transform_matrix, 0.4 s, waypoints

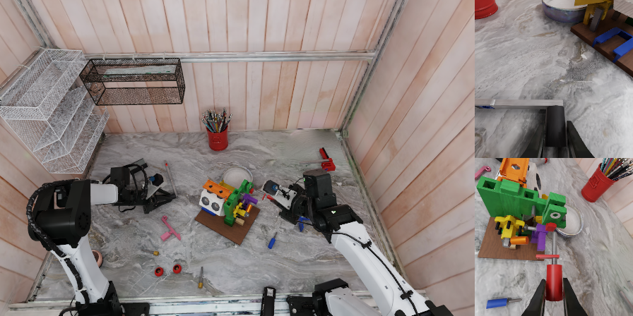R 278 -179 172, 57 53 -63, 81 -49 32, 16. L 386 202 18, 31 -78 -55, -93 -37 1, 21. Camera -115 -55 858, 63 -1 -77, -3 -100 -1
right matrix: 0.140 0.811 0.568 0.278 0.694 -0.489 0.529 -0.179 0.707 0.320 -0.631 0.172; gripper: 0.016
left matrix: 0.210 -0.928 0.308 0.386 -0.507 -0.373 -0.777 0.202 0.836 0.007 -0.549 0.018; gripper: 0.021

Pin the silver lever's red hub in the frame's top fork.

right matrix: 0.140 0.812 0.567 0.278 0.694 -0.489 0.529 -0.179 0.707 0.319 -0.632 0.171; gripper: 0.000
left matrix: 0.219 -0.930 0.295 0.381 -0.509 -0.366 -0.779 0.203 0.832 0.020 -0.554 0.019; gripper: 0.034
